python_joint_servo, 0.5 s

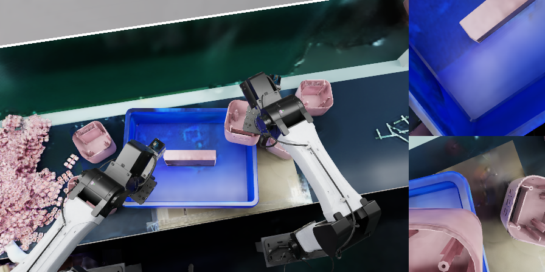R joints 18 92 93 -76 11 39, 329 -239 210, 29 -10 -95, -39 -92 -2, 3. L joints -44 85 81 -67 -3 4, 242 93 190, 27 -18 -95, -72 -69 -8, 27. Camera 45 -34 1051, 31 -5 -95, -17 -99 0
right.servo_j([0.305, 1.609, 1.615, -1.326, 0.184, 0.679])
right.gripper.move(0.003)
left.servo_j([-0.760, 1.488, 1.407, -1.168, -0.056, 0.063])
left.gripper.move(0.027)

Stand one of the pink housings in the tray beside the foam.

right.servo_j([0.453, 1.727, 1.726, -1.283, 0.209, 0.742])
right.gripper.move(0.000)
left.servo_j([-0.743, 1.315, 1.318, -1.246, -0.209, -0.230])
left.gripper.move(0.026)
